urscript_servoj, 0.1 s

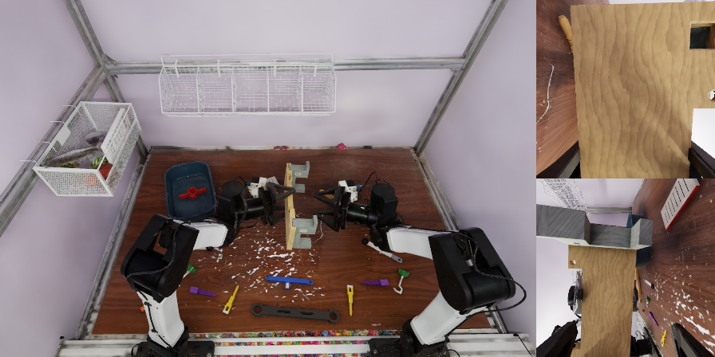R joints 12 96 40 41 -56 80, 362 -90 161, 38 91 -16, -9 -14 -99, 81. L joints -25 105 50 47 46 -88, 372 -4 172, 31 -95 -10, 12 -7 99, 77. Camera -121 63 886, 63 -1 -78, -1 -100 0
servoj([0.2071, 1.6675, 0.6962, 0.7202, -0.9726, 1.3966]) # right
rq_move(22) # right
servoj([-0.4372, 1.8374, 0.8730, 0.8146, 0.8000, -1.5403]) # left
rq_move(33) # left

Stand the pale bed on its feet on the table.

servoj([0.1737, 1.6832, 0.8509, 0.2837, -0.8018, 0.9925]) # right
rq_move(37) # right
servoj([-0.4083, 1.6460, 0.9591, 0.3500, 0.7845, -1.1592]) # left
rq_move(74) # left
